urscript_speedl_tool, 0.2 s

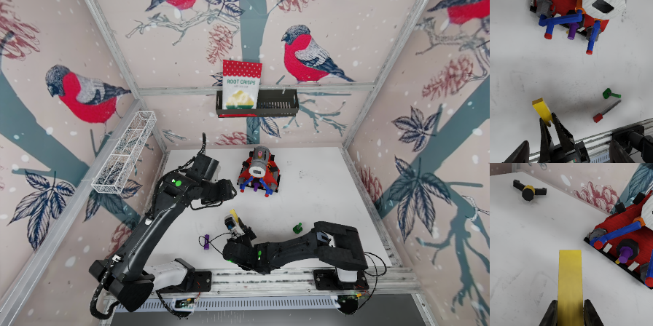R -50 768 322, -27 30 92, 88 -32 36, 20. L -80 608 358, 41 84 35, 89 -45 1, 63. Camera 897, -2 77 64, 100 2 0

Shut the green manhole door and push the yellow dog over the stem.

speedl(in_tool([0.000, 0.000, 0.000, 0.01, 0.00, 0.01]), a=5) # right
rq_move(234) # right
speedl(in_tool([0.025, -0.092, 0.113, 0.48, -0.75, -0.71]), a=5) # left
rq_move(82) # left
